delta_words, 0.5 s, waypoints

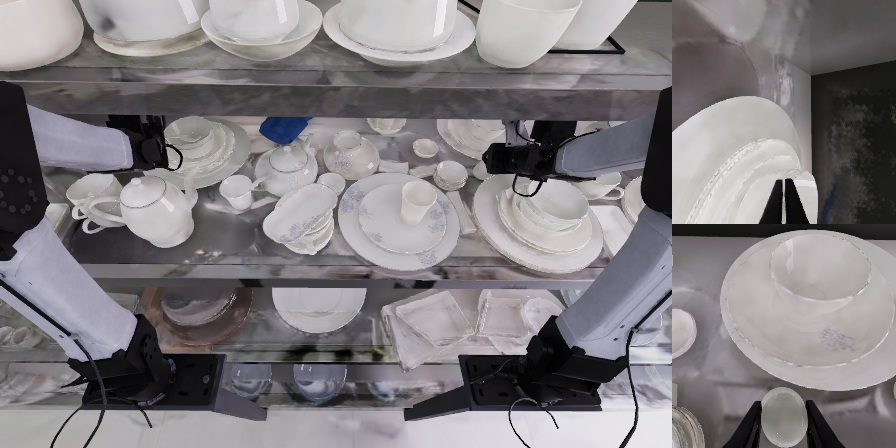R 394 502 565, -3 63 78, 100 1 3, 33. L -416 445 549, -45 49 74, 1 -83 56, 4. Camera 566, 1 81 58, 100 -1 0

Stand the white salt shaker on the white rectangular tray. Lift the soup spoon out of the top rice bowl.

R up 34 near 8 tipaway 5 close 7 L right 7 up 38 away 6 tipaway 10 ccw 1 tipleft 6 close 4
